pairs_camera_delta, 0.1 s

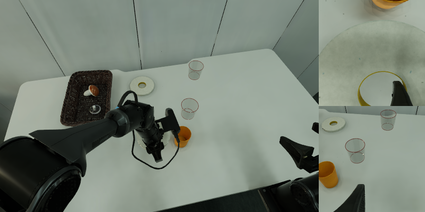R 347 70 447, -33 -40 86, 93 -29 22, 100. L -12 129 636, 18 50 85, 29 80 -53, 44. Camera 711, 0 -56 -83

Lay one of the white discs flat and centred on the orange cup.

L: position x=+35 y=-11 z=-8 rotation rx=-0.3 ry=+6.1 rz=+11.4 grip=-13
